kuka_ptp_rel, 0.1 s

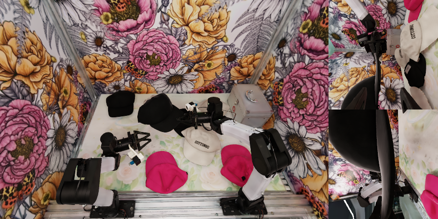R joints 19 101 62 20 -70 79, 351 -19 219, 1 99 -12, -13 -11 -98, 5. L joints -1 83 19 68 73 86, 267 139 187, 27 -96 2, -1 -2 -100, 49. Camera -133 58 866, 65 0 -76, -2 -100 -1

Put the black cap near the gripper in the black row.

R: PTP_REL {A1 0.03, A2 0.02, A3 -0.05, A4 0.15, A5 -0.01, A6 0.07}
R: GRIP(0.0)
L: PTP_REL {A1 0.02, A2 0.22, A3 0.06, A4 0.34, A5 0.11, A6 -0.29}
L: GRIP(49.7)
